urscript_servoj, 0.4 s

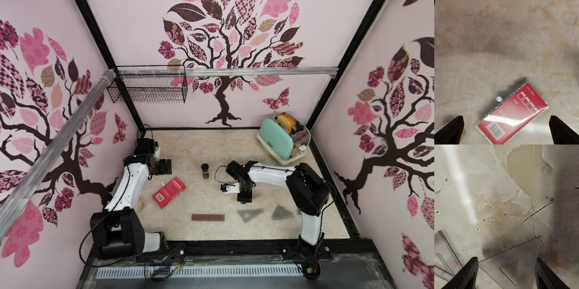R joints 44 111 71 -53 0 -38, 240 -73 25, -2 -3 -100, 99 -13 -2, 60. L joints 6 79 63 -48 2 1, 327 337 165, 45 4 -89, 8 -100 0, 92. Camera -129 64 881, 64 -1 -76, -2 -100 -1
servoj([0.7595, 1.9395, 1.2468, -0.9165, -0.0017, -0.6565]) # right
rq_move(89) # right
servoj([0.0980, 1.3787, 1.0972, -0.8297, 0.0338, 0.0205]) # left
rq_move(0) # left

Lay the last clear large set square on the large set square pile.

servoj([0.7572, 1.9109, 1.2834, -0.9556, -0.0010, -0.6586]) # right
rq_move(102) # right
